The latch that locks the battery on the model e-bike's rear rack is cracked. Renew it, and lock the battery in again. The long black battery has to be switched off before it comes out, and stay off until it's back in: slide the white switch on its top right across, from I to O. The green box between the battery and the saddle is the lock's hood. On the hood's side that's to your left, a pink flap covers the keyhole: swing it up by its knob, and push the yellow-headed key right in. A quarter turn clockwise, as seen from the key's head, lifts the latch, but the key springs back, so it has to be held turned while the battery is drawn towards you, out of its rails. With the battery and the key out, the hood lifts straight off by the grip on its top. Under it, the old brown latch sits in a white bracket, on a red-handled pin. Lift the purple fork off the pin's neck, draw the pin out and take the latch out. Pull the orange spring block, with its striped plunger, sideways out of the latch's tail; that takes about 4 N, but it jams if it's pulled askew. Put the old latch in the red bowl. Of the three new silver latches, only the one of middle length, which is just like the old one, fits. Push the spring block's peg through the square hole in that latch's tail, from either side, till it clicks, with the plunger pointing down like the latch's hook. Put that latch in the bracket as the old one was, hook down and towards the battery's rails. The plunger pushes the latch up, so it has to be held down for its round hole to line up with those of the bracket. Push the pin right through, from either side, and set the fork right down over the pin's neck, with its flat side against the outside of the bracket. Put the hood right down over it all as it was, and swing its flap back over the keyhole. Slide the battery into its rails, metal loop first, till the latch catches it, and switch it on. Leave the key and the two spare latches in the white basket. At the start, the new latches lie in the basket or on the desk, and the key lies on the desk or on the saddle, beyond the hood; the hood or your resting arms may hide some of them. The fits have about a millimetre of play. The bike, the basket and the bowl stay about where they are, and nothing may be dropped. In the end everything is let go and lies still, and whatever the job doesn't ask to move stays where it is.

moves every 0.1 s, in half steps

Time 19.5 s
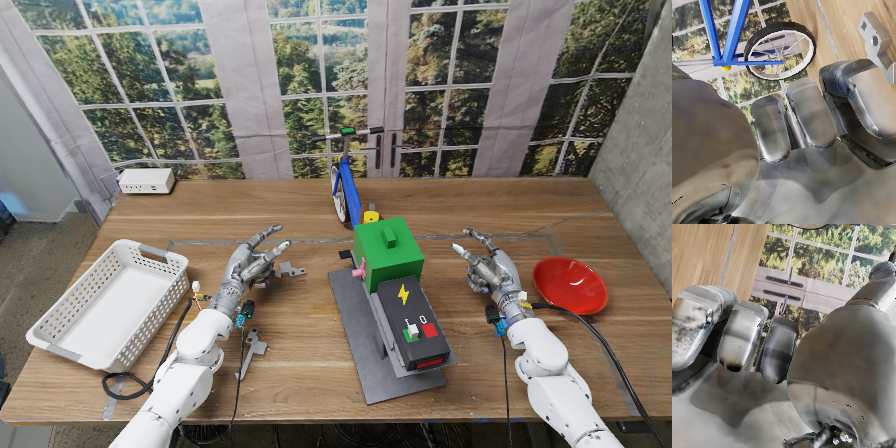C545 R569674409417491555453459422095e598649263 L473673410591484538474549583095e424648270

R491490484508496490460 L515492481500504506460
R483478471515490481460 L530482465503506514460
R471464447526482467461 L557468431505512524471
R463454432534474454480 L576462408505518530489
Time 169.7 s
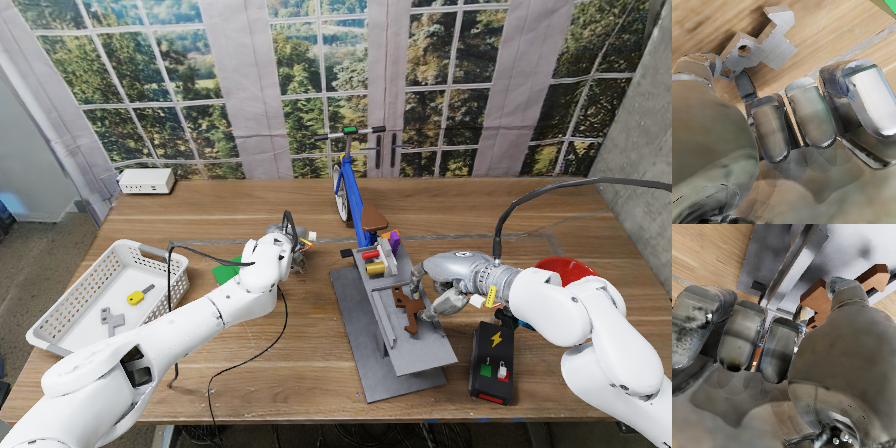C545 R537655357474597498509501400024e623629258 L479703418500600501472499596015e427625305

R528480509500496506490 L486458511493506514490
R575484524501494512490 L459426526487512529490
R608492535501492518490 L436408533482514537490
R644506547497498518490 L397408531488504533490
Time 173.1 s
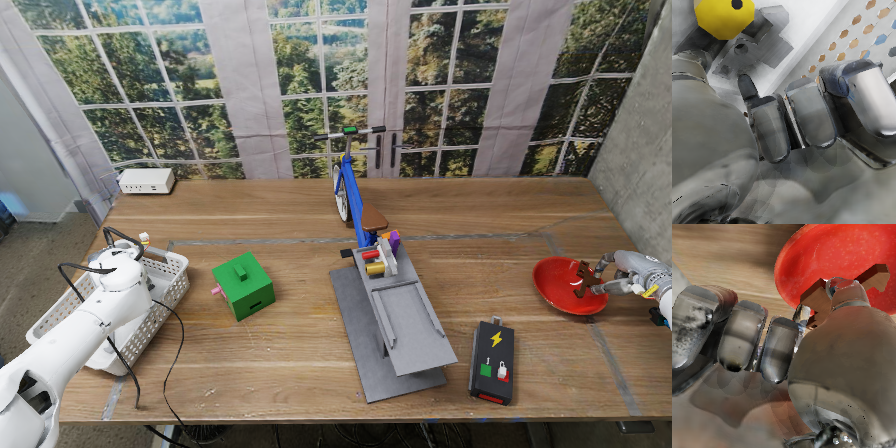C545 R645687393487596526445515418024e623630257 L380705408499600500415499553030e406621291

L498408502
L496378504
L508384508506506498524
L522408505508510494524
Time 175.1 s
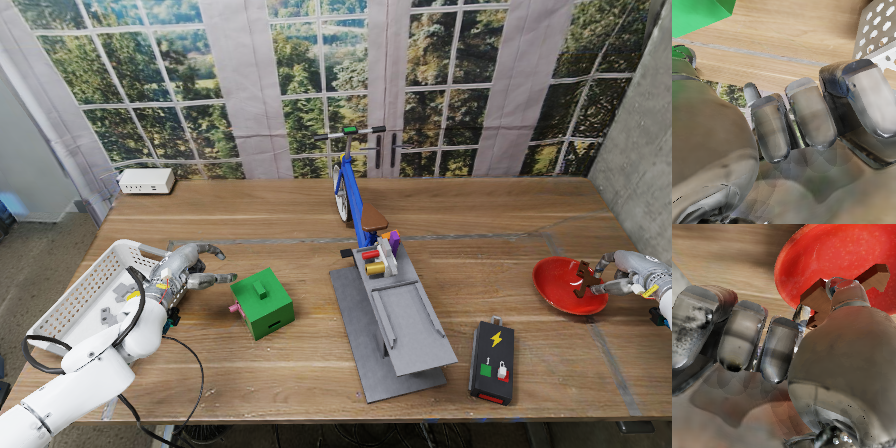C545 R645688393487596526444515418024e622630257 L440680396553577537443500582053e392622257

R490532500 L527500475
R484550499 L550500456500504500500
R482556499 L561500443
R488550501 L556502447500506500500
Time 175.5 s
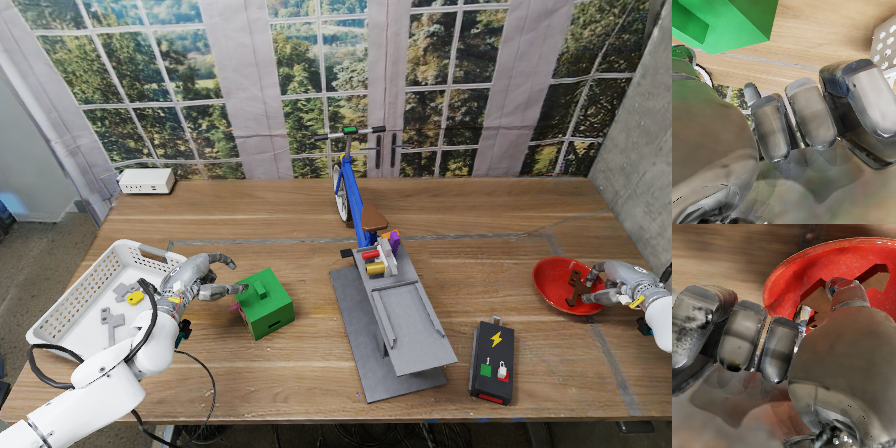C545 R643697393488596526444515418024e620632258 L449680388553577536444500583053e391622254

R492540502 L546502456
R496518504502500502519 L521500477
R496506502500500502519 L510498492
R496502500500500500516
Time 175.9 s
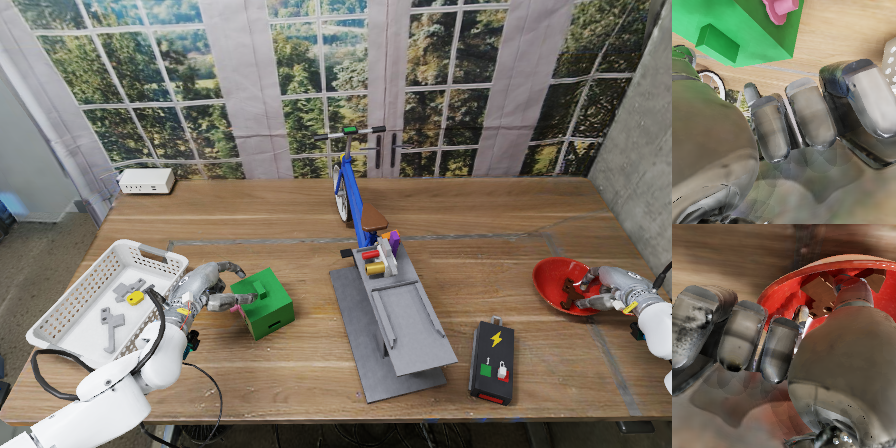C545 R643700393487596526444515418036e619634259 L453680384554577535445501584053e391622252

hold
hold
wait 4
R500476498
R502450496
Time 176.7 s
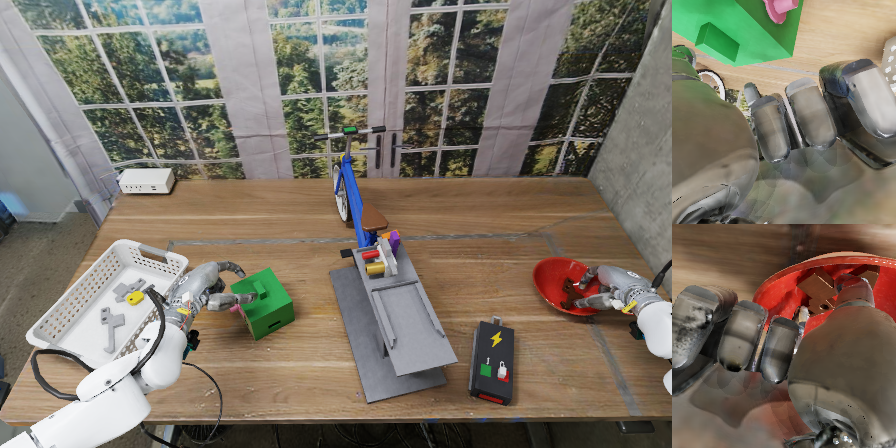C545 R642698393487596526444514418037e620633258 L453680384554577535445500584053e391622252

R496438494500486496540
R488442493502472494540
R469462487499452488537
R459480482499438484520
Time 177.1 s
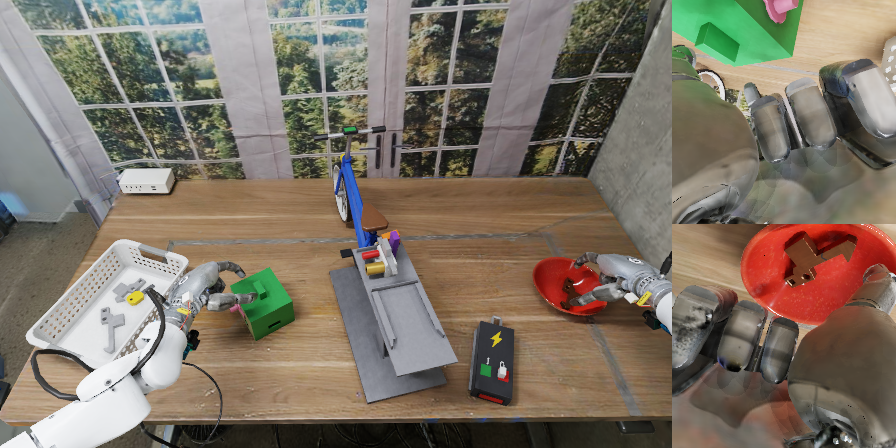C545 R636689391485596523468517407088e624627259 L453680384554577535445500584053e391622252

R447492477501428482510
R441494473501426482500
R432498467501426482500
R426496465503426482500
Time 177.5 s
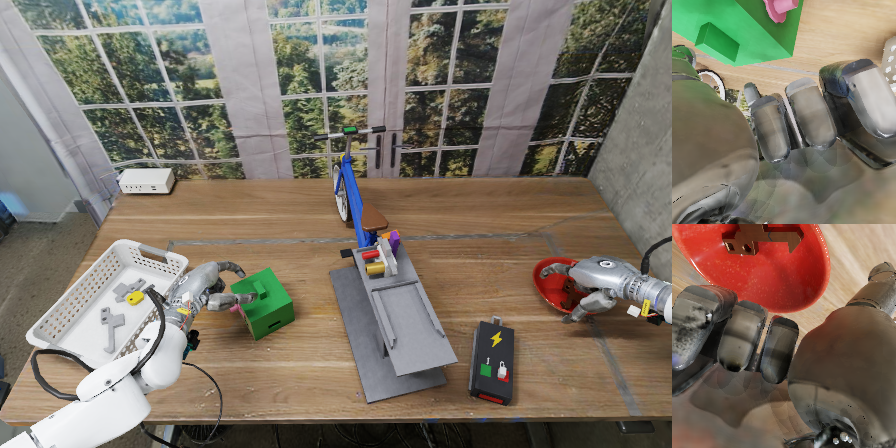C545 R622691383488598516522519404092e626618271 L453680384554577535445500584053e391622252

R416500456505426482500
R406500450505424484500
R399502437505424480500
R395502431507426476500
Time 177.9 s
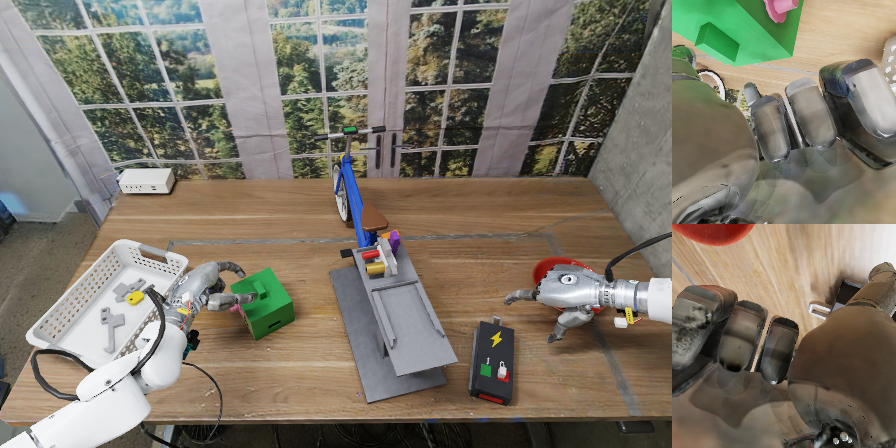C545 R603692372494599515570515430092e625612279 L453680384554577535445500584053e391622252

R398498419509428474500
R404498409507430470500e527468473
R428494423505446474500e523466479
R451492444505462478500
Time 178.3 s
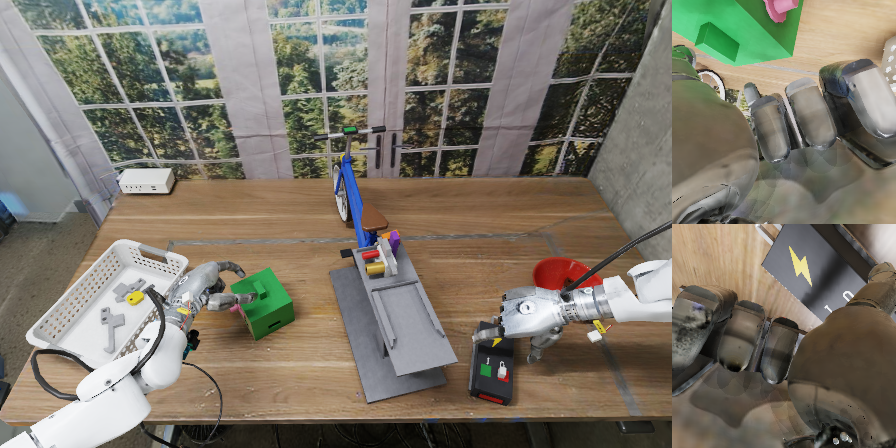C545 R586692357504598519594503465092e629608276 L453680384554577535445500584053e391622252

R483494473503482488500
R494496490500494496500
R506500498
hold
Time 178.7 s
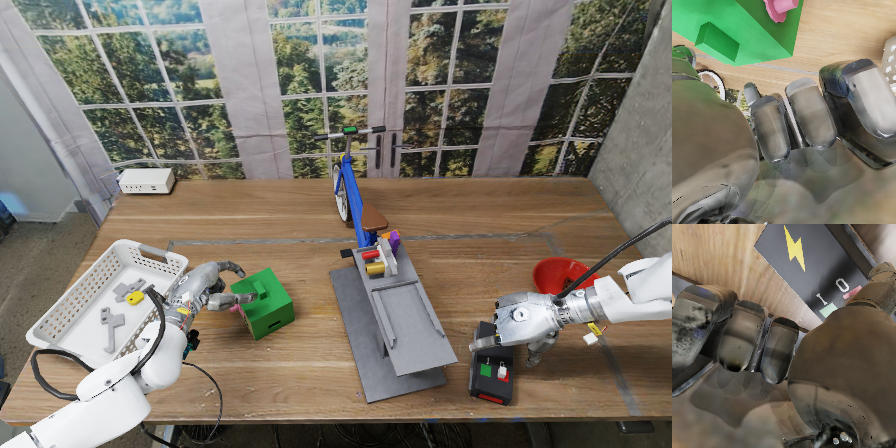C545 R584691354507598520596499471092e630607275 L453680384554577535445500584053e391622252

hold
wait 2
L512518507
L523534515
L531544515
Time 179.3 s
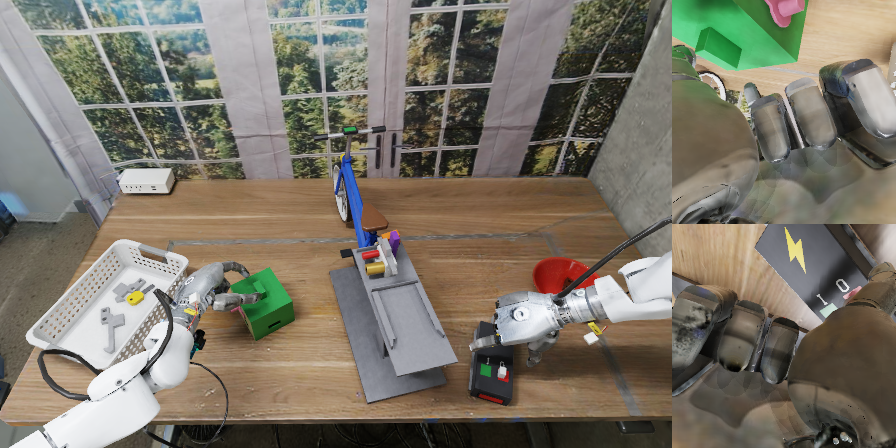C545 R584691355507598520596499470092e630607275 L455683386553577536445499584053e393625254

L529544515
L518526509
L510512502
L504504500500500500460
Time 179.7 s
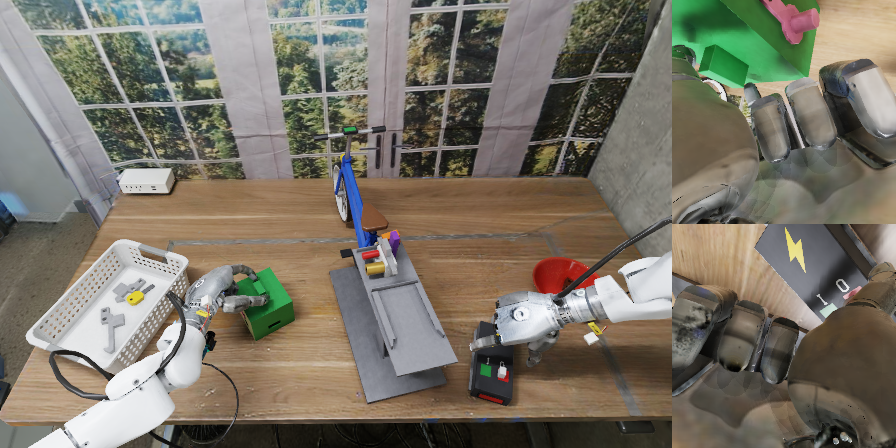C545 R584691355507598520596499470092e630607275 L458687387554577536445499584044e396629256

L502504498500500500460
L502504498498500500469
L500504498498500500469
L500504498498500500469
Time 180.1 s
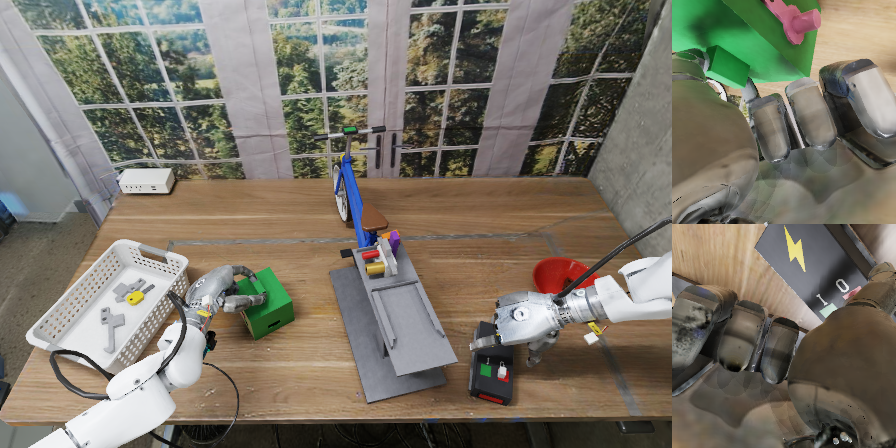C545 R584691355507598520596499470092e630607275 L458687387553577535445499584034e396628256

L500504498
L500504498
L500504498
L500504498
L502480498
L502456498
L526416501510512510490
L548384506523524521490
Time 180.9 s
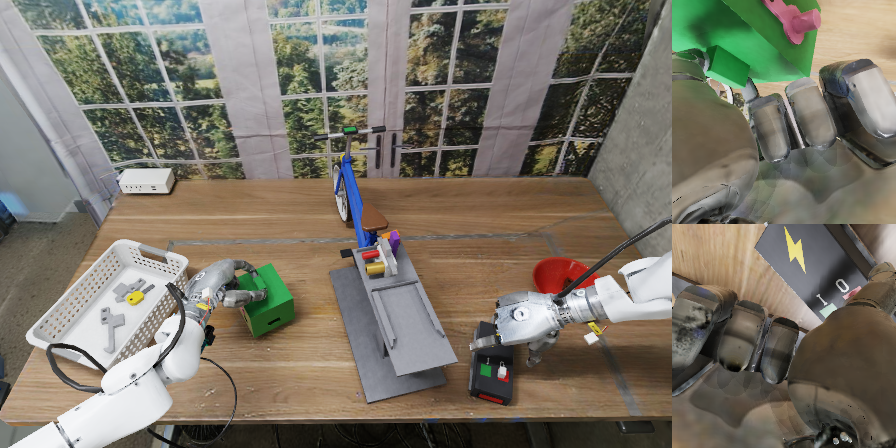C545 R584691355507598520596499470092e630607275 L461679386551579534449496586034e393625257

L576372504527534529490
L588374502530538535490
L594372502526536535490
L594370502522532533490
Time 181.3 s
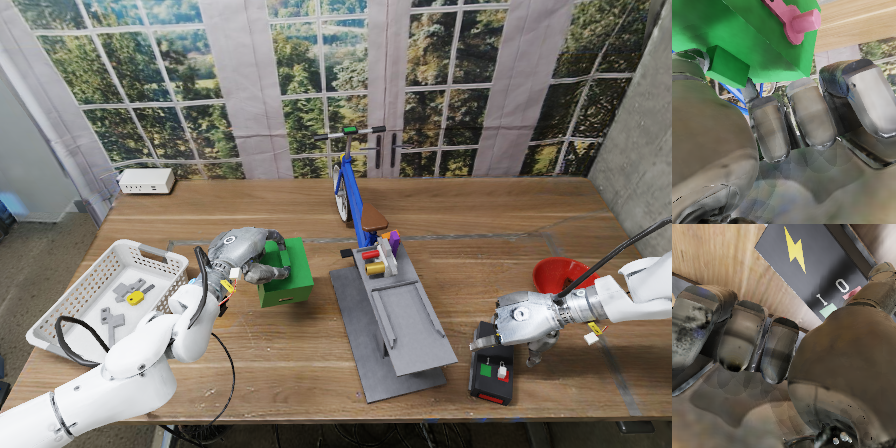C545 R584691355507598520596499470092e630607275 L476658386540585535475473593034e390616266

L592362506515528529490
L590358508509524526490
L591354512501514516490e541500600
L595350511494506508490e560498621
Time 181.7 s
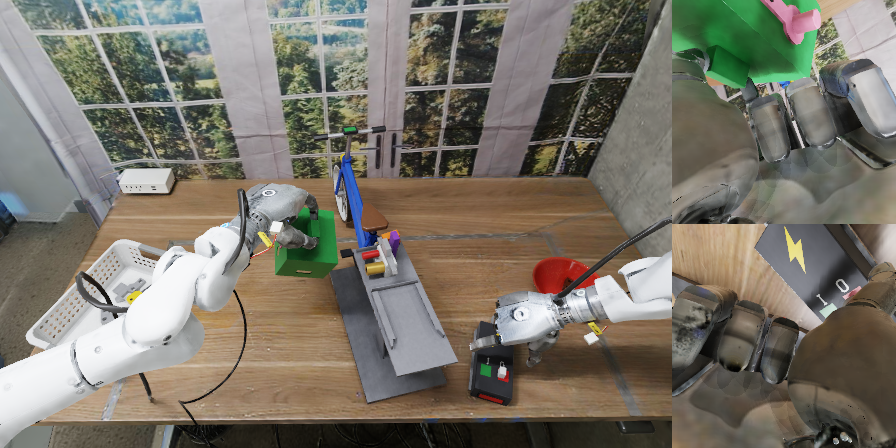C545 R584691355507598520596499470093e630607275 L492636386529591529491472596034e396614282

L612364507483496485490
L626374504476490467490
L632418494476490451490
L628452490483488443490
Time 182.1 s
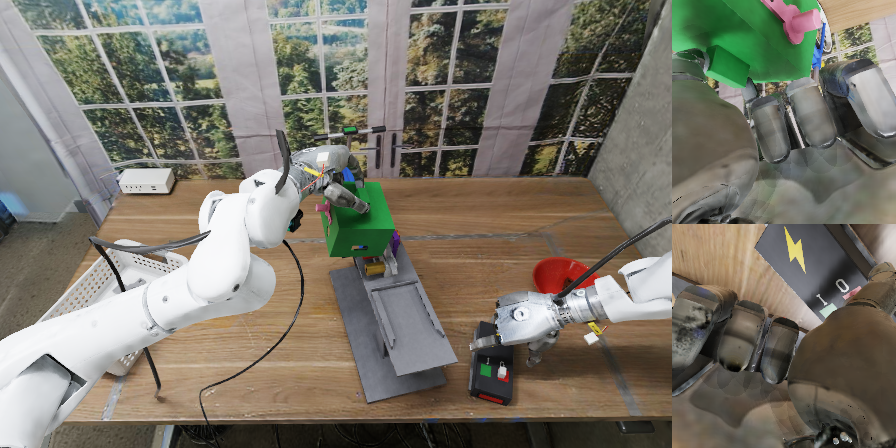C545 R584691355507598520596499470093e630607275 L514618386549586517480492598034e414618302

L590506488488492457490
L556542489493498472490
L518556499497498488490e532576448
L504558502e520560449
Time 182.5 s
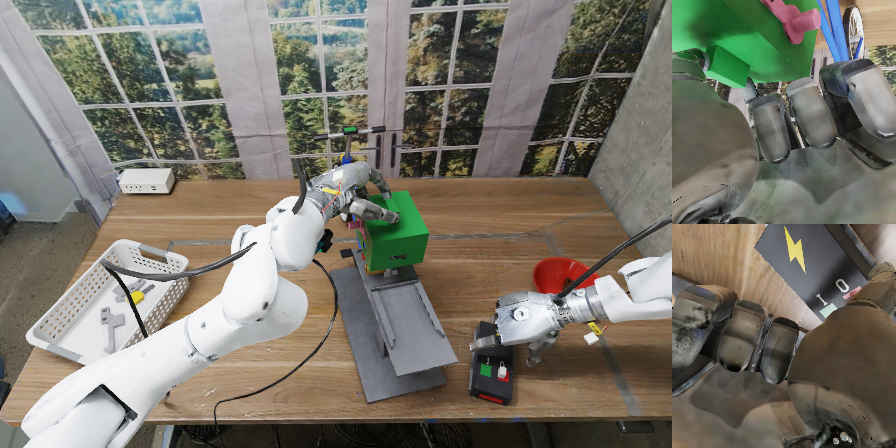C545 R584691355507598520596499470093e630607275 L524625384562577515477500597034e425632298

L500538500
L498512502
L496490506
L498488506
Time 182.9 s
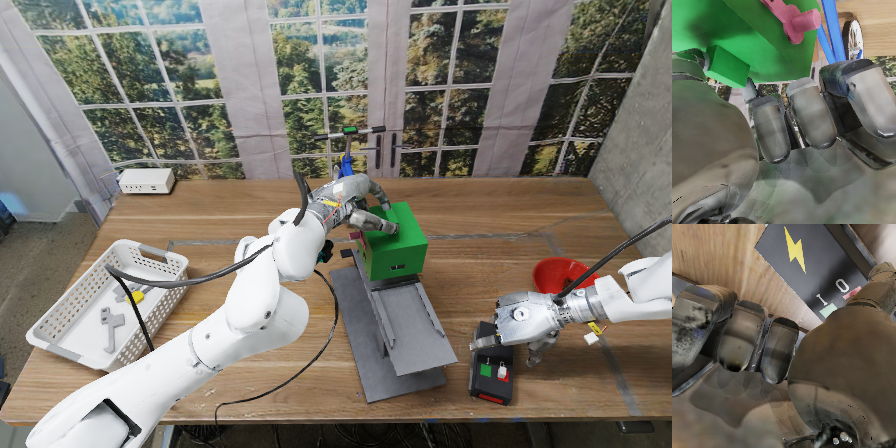C545 R584691355507598520596499470093e630607275 L524629384562577514477501597034e425635295

L498490504
L498492502
L500496502
hold
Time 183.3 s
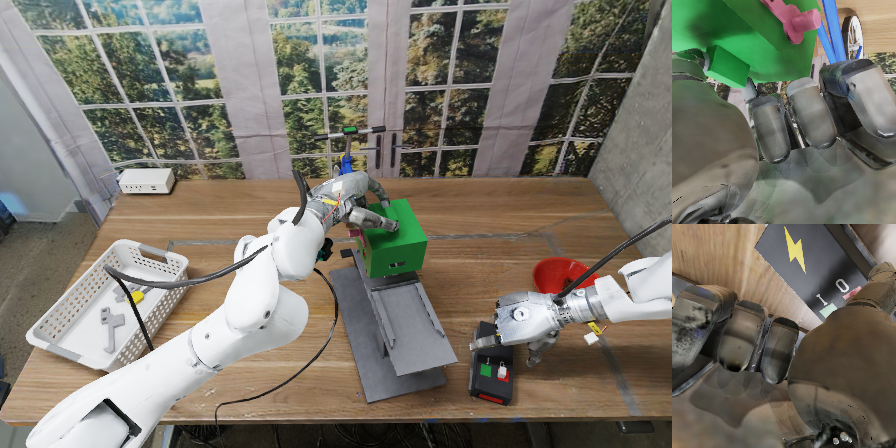C545 R584691355507598520596499470093e630607275 L524628384562577515477500597034e425635295

hold
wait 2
L500506500
L500512498502498500490
L500516496
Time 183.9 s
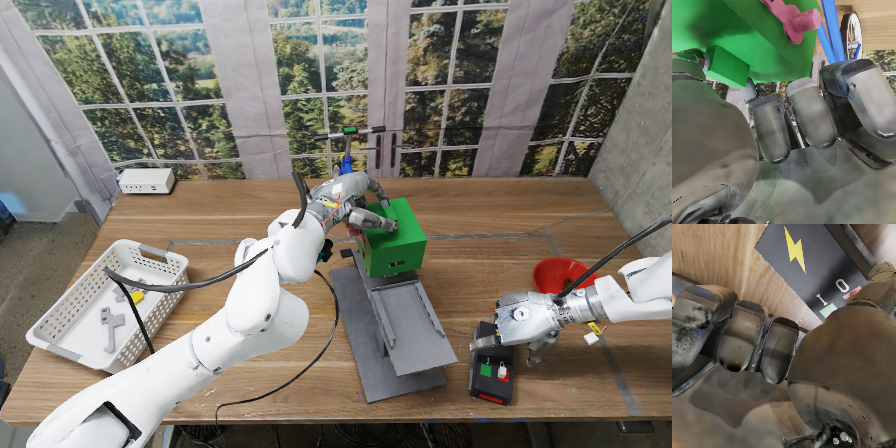C545 R584691355507598520596499470093e630607275 L524629385562577516476499597034e426636294

L502518494
L502518496
L502518498e511520481
L500514498e513520483
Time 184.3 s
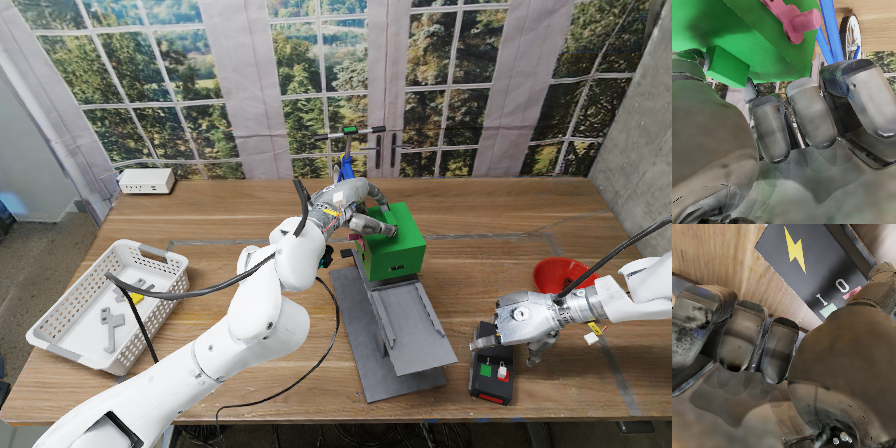C545 R584691355507598520596499470093e630607275 L524632384562577517476498597034e426638291

L502516496
L500518498
L500512500
L500514500
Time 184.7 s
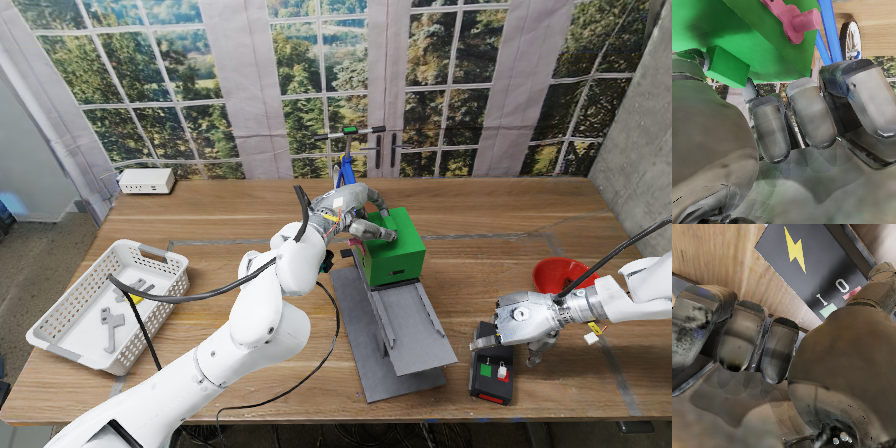C545 R584691355507598520596499470093e630607275 L524634384562577516476499597034e427640289

L500514500
L500514498
L502512500e509512488
L504514502e513514487
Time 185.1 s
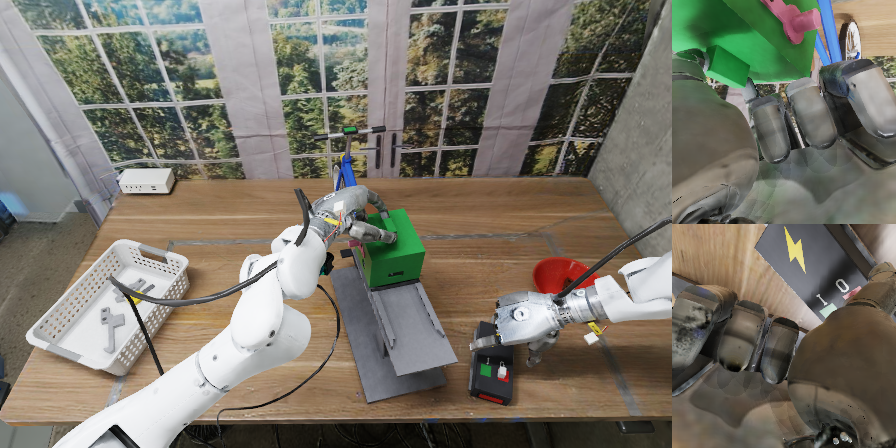C545 R584691355507598520596499470093e630607275 L524636384562577517476498597034e428641288

L506516500
L504518498
L502514500
L500518498
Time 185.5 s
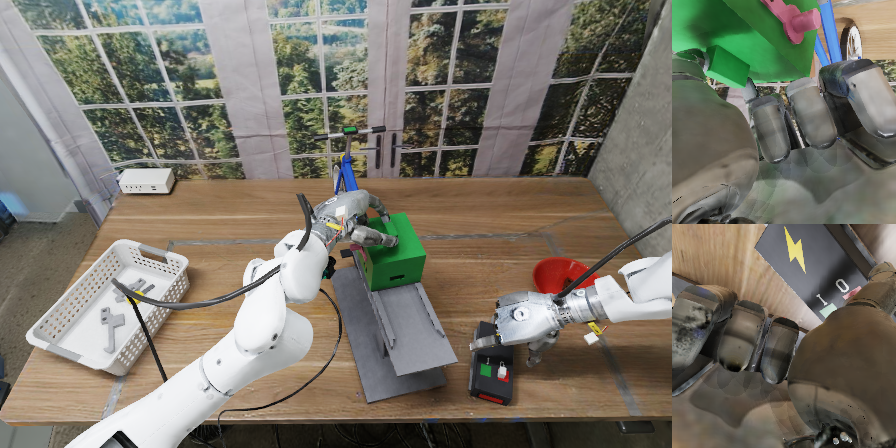C545 R584691355507598520596499470093e630607275 L525638384562577516476499597034e429643286

L500518498
L500518498
L500518498
L502512498
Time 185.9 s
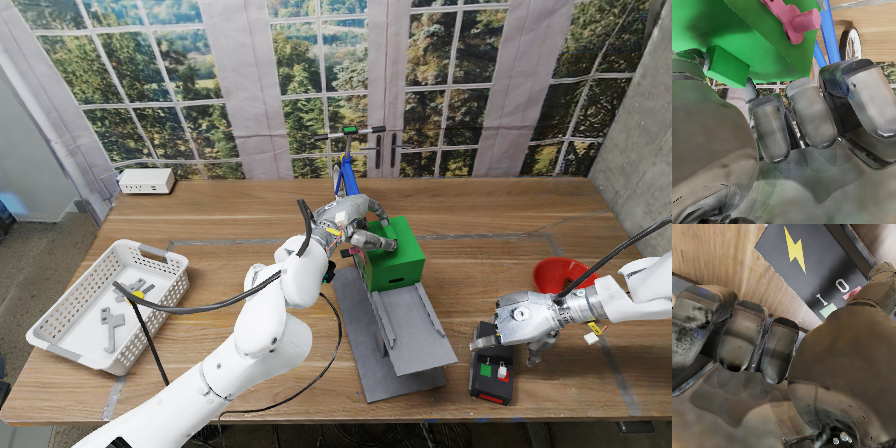C545 R584691355507598520596499470093e630607275 L525640384562577517476498597034e429644284

L502508498
L500508498
L500508498
L500508498
L500508498
L500506498
L500506498
L500506498
L500506498
R500516500 L500502500
R500530500 L500500502
R498544498 L500500500500500500525
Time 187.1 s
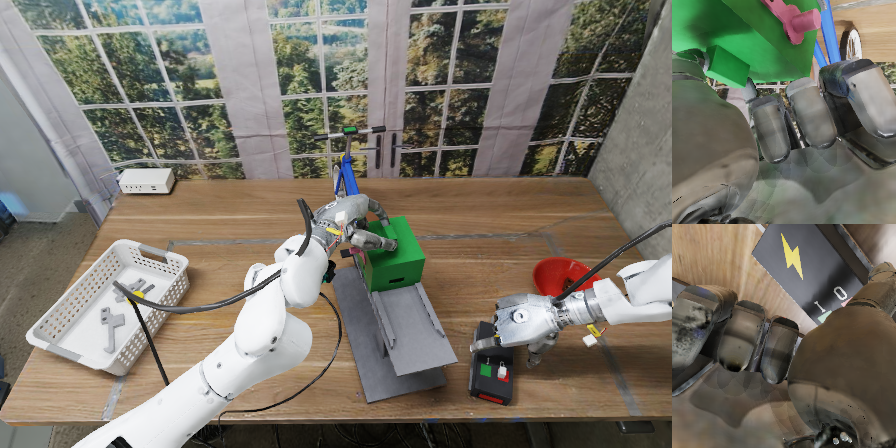C545 R585694355507598521595499470093e629608275 L525641384562577517476499597034e429644284

R496548496 L500500500500500500525
R496544496 L500500500500500500520
R494540496 L500494502
R494524498 L484474499
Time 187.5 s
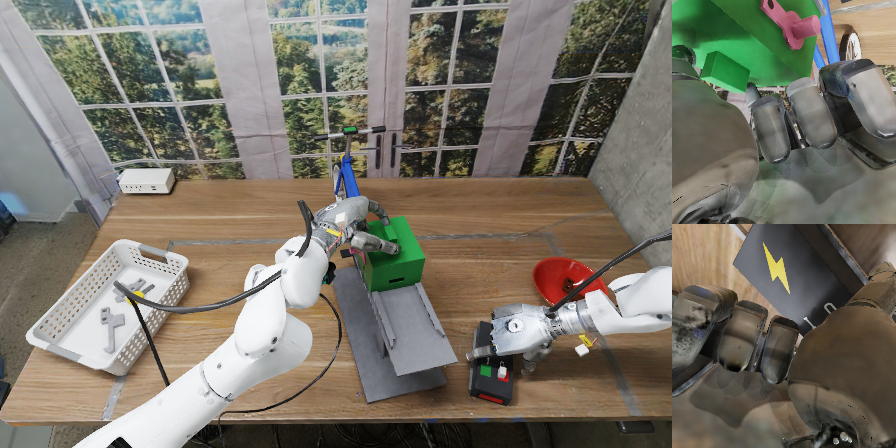C545 R585702355507598520595499470093e628610276 L525641384562577515476500597053e429644283

R496512498e502494504 L470454493
R496502500500500502460e504490502 L458452496503498480486
R500500500500500500460 L458462498502500464486
R500500500500500500460 L431496487497494444493
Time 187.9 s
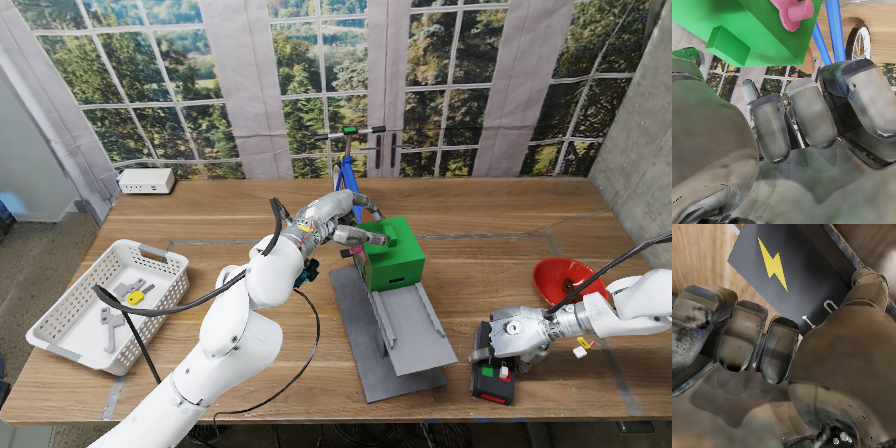C545 R584702355507598520595499470068e628610276 L520633382575564514479503598041e427647274

R500500500500500500460 L411508480495490430500
R498500500500500500460 L405550473489484428500
R498500500500500500460 L412576470483482433500
R498478500 L459576476484488453500
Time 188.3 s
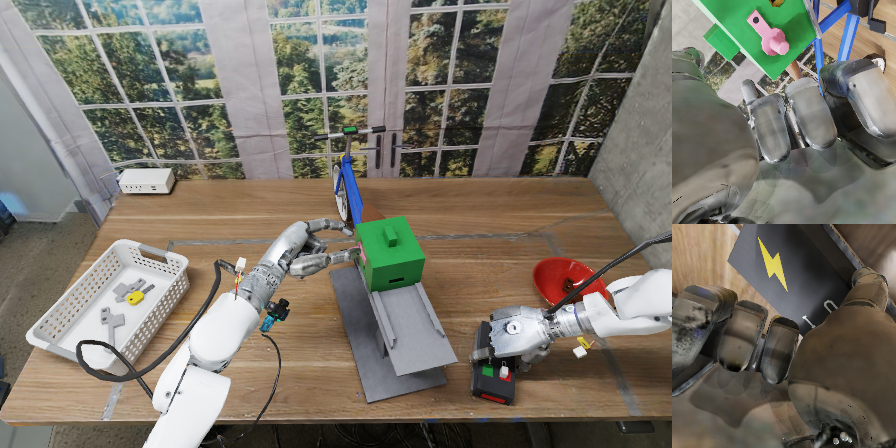C545 R584702354507598520595499470068e628609276 L506640376595525517478520595041e433655245

R498456500 L492560490489492471500
R494416490500496498490 L526530507495496484500
R487392481500492496490 L539522516498498494500
R473376469500488496490 L531532511
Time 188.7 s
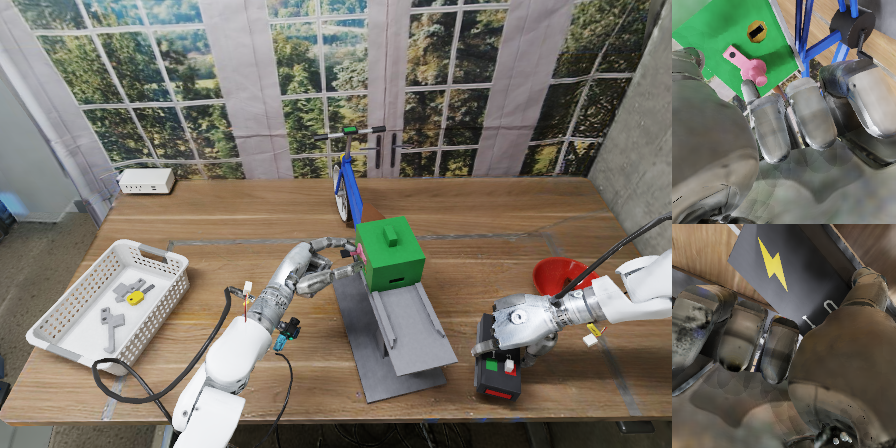C545 R581686350507598518596498473068e631603274 L510648377597516519477526594041e439657240

R468376459500486494490e521436489 L512548503
R460378452504482496490e521434481 L503554486
R460382450508482496490 L505548470
R447394444512480499490 L507524476
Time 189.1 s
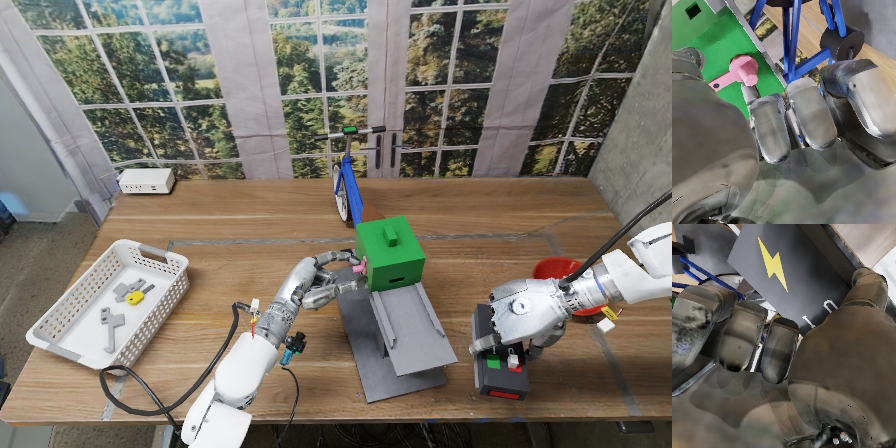C545 R572663340506598521599497485068e635592271 L512656374597515519477526594041e440657238

R437400443514476501490 L504512490
R419422438512470501490 L476500497
R407438436508466502490 L454498494
R403460437498464502490 L413500486500500502519
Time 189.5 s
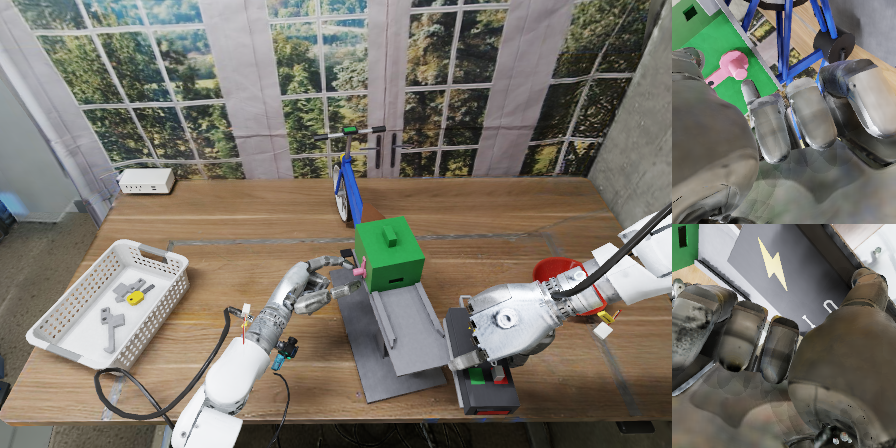C545 R555649328500596527600499505068e635588270 L506657372597515518479527594044e437656236

R403472443492464500490 L389498481502498502519e440480469
R424496466492472498490 L395498483502496504510e447480471
R445512485494480500490 L419502486
R472534503496490500490 L460498492
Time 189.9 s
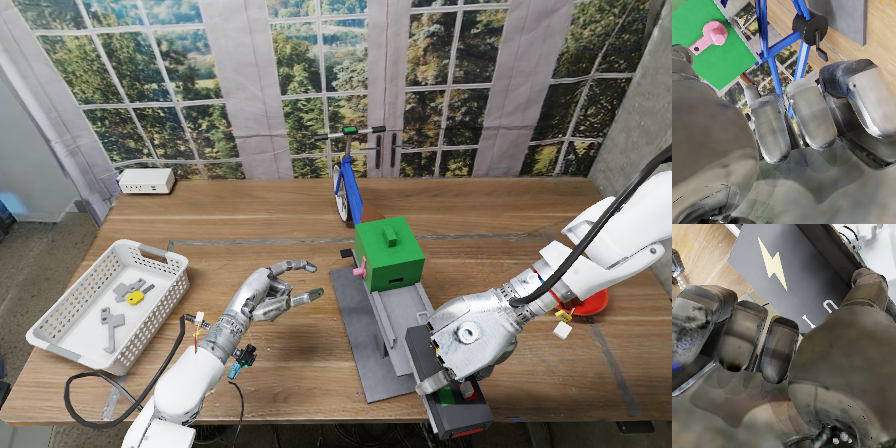C545 R542649322496598522598499521068e630591282 L490657369597516519477526594057e429653231

R485546513e487510521 L482498499
R494530508e494500508
R498506502
hold
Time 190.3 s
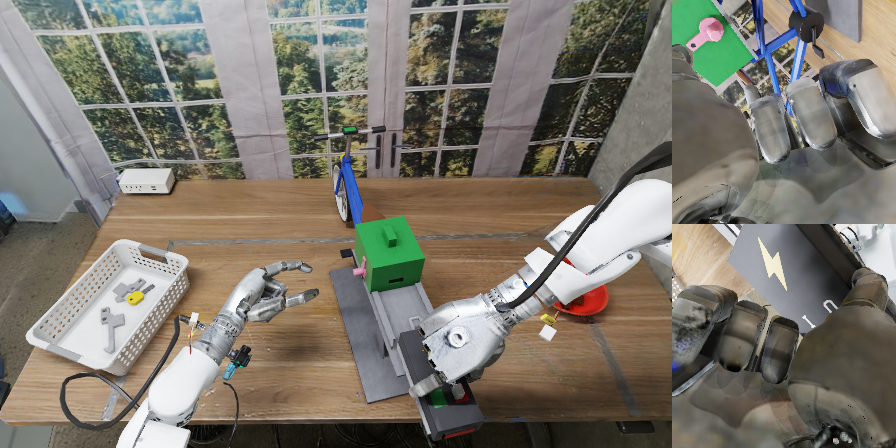C545 R541654323496598521597500522068e629593284 L488657369597516519477526594057e428652230

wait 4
R498504502
R498508504496500498490
R500512504
R500514504496500498490
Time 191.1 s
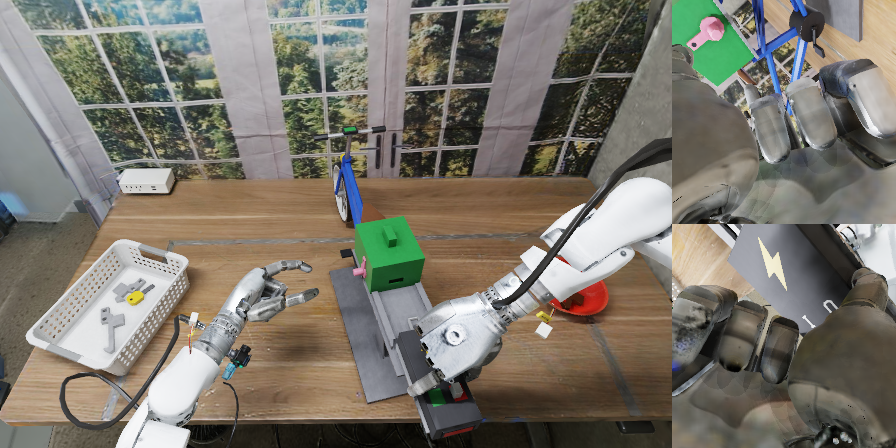C545 R541655324496598519597499522068e628593286 L488657369597516519477526594057e428652230

R500510508e496482510
R498506508e498476510
R499500514
R499500514
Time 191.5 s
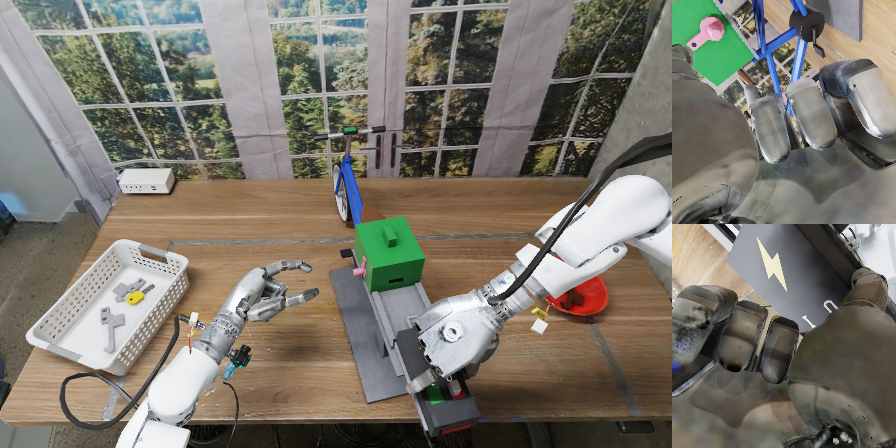C545 R541656326496598518597499523068e627590288 L488657369597516519477526594057e428652230

R497500514
R497500514
R497502514e496478510
R497502514e498472510
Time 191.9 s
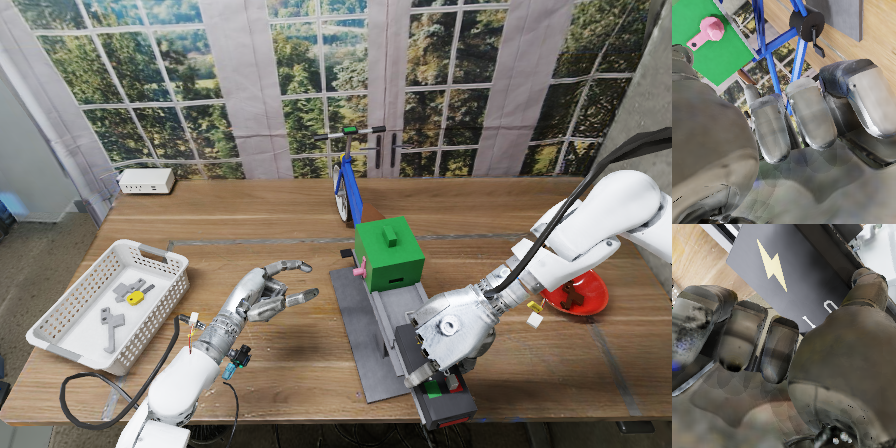C545 R540656328496598517597499523068e626589290 L488657369597516519477526594057e428652230

R497498516
R495500520
R497500512
R498500504
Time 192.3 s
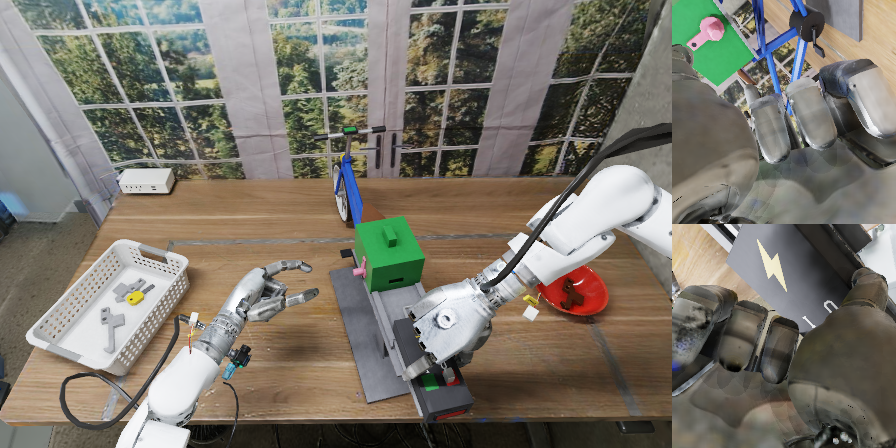C545 R540656330496598518597499522068e625587292 L488657369597516519477526594057e428652230

hold
hold
R495500520
R490500539
R487500555
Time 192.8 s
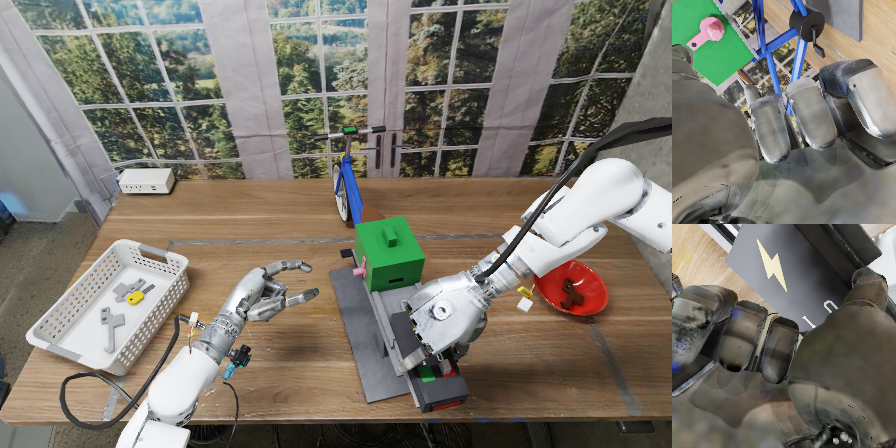C545 R538656335496598518597499522068e623587295 L488657369597516519477526594057e428652230

R485500561e466480542
R485500559e468472538
R487500555
R488500543
